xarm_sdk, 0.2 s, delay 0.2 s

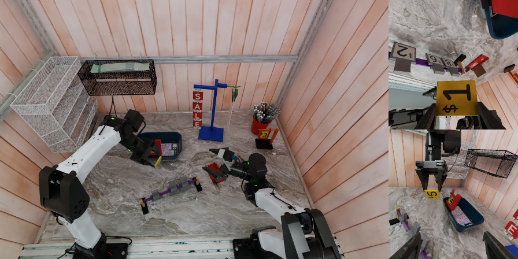R 280 -120 227, 42 91 -2, 89 -41 19, 75. L 305 98 193, -8 -53 -85, 85 -48 22, 49. Camera -114 -51 893, 64 -2 -77, -3 -100 0
right.set_servo_cartesian([280.0, -120.0, 227.0, 96.3, -79.0, 148.8])
right.set_gripper_position(704)
left.set_servo_cartesian([304.8, 98.0, 193.0, 165.4, 28.9, 53.6])
left.set_gripper_position(457)

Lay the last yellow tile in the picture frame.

right.set_servo_cartesian([275.8, -118.1, 227.3, 100.3, -79.4, 145.7])
left.set_servo_cartesian([301.4, 30.9, 212.9, 164.8, 45.9, 53.0])
left.set_gripper_position(408)
